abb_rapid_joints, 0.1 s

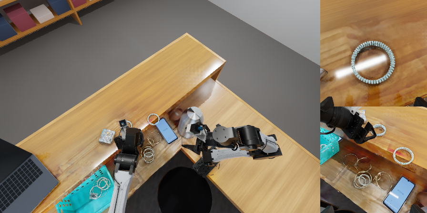R joints 50 44 86 -74 15 9, 146 -204 386, 72 47 -52, 54 -84 -1, 79. L joints -49 107 108 -48 -20 -20, 373 -31 262, 68 -25 -69, -36 -93 -1, 87. Camera 68 21 1092, 34 -30 -89, -67 -75 0
T_ROB_R: MoveAbsJ [50.0,44.2,86.2,-74.2,14.6,9.1], vmax, fine, tool0;
T_ROB_R: g_MoveTo 78.5;
T_ROB_L: MoveAbsJ [-48.9,107.3,107.5,-47.6,-19.9,-19.9], vmax, fine, tool0;
T_ROB_L: g_MoveTo 86.5;

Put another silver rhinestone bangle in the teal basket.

T_ROB_R: g_MoveTo 79.3;
T_ROB_L: MoveAbsJ [-49.0,107.2,108.0,-45.9,-22.0,-20.1], vmax, fine, tool0;
T_ROB_L: g_MoveTo 87.6;
